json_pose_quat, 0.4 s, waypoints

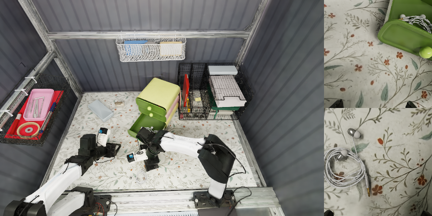R 176 33 71, -9 37 -93, 96 29 2, 89. L 267 209 80, 61 -42 -67, -28 -91 32, 61. Camera -115 -48 877, 63 -2 -78, -3 -100 0
{"right": {"position": [0.176, 0.033, 0.071], "rotation": [0.147, -0.583, -0.790, -0.123], "gripper": 0.089}, "left": {"position": [0.267, 0.209, 0.080], "rotation": [0.204, 0.909, -0.077, 0.355], "gripper": 0.061}}

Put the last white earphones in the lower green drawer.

{"right": {"position": [0.139, 0.041, 0.077], "rotation": [0.200, -0.531, -0.812, -0.138], "gripper": 0.090}}
